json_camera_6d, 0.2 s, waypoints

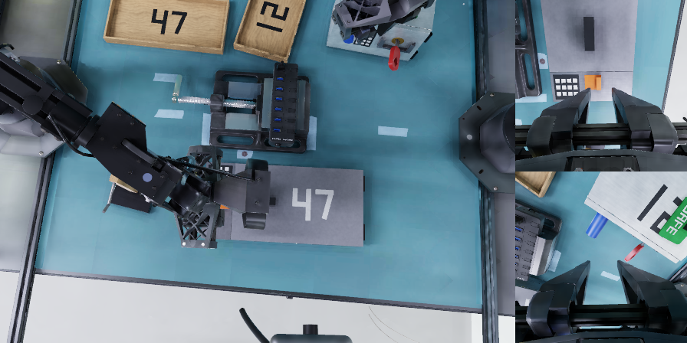R 193 -237 693, 2 21 98, 92 -38 6, 35. L -64 56 685, 26 21 94, -5 98 -20, 25. Camera 790, 1 -20 -98
{"right": {"position": [0.193, -0.237, 0.693], "rotation": [-0.384, -0.900, 0.203, 0.923, -0.380, 0.061], "gripper": 0.035}, "left": {"position": [-0.064, 0.056, 0.685], "rotation": [0.966, -0.004, -0.260, -0.050, 0.979, -0.200], "gripper": 0.025}}

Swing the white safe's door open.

{"right": {"position": [0.183, -0.250, 0.698], "rotation": [-0.182, -0.963, 0.197, 0.983, -0.179, 0.034], "gripper": 0.034}, "left": {"position": [-0.064, 0.055, 0.684], "rotation": [0.966, -0.005, -0.260, -0.049, 0.978, -0.201], "gripper": 0.024}}
